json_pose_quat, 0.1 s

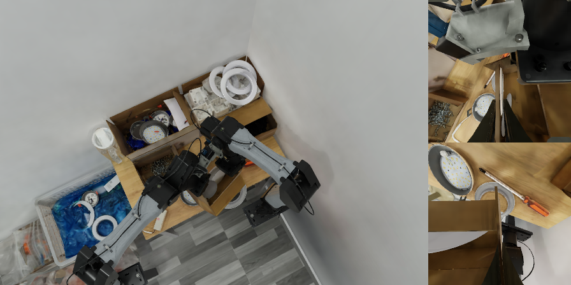R 150 -223 152, -30 3 -95, 36 -92 -14, 2. L 175 -131 179, 5 -59 -80, -91 -36 21, 14. Camera -43 -59 1278, 27 -13 -96, -45 -89 -1
{"right": {"position": [0.150, -0.223, 0.152], "rotation": [0.042, -0.970, -0.189, 0.145], "gripper": 0.002}, "left": {"position": [0.175, -0.131, 0.179], "rotation": [0.250, 0.803, -0.507, 0.188], "gripper": 0.014}}

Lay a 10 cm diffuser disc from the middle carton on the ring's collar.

{"right": {"gripper": 0.000}, "left": {"position": [0.175, -0.135, 0.187], "rotation": [0.260, 0.801, -0.504, 0.193]}}
